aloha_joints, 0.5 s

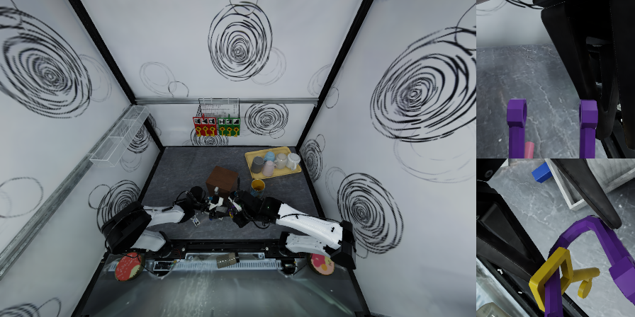R joints 61 62 53 -51 -10 30, 102 -53 173, 8 52 -85, 58 -72 -38, 18. L joints -42 83 23 43 57 14, 147 -18 160, -17 -97 -15, -99 17 1, 40. Camera -121 -57 892, 64 -1 -77, -1 -100 1
[-0.727, 1.453, 0.409, 0.753, 0.991, 0.243, 0.42, 1.072, 1.090, 0.925, -0.882, -0.183, 0.523, 0.19]

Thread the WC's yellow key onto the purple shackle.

[-0.649, 1.392, 0.329, 0.752, 1.022, 0.231, 0.30, 1.093, 1.040, 1.021, -1.036, -0.163, 0.529, 0.53]
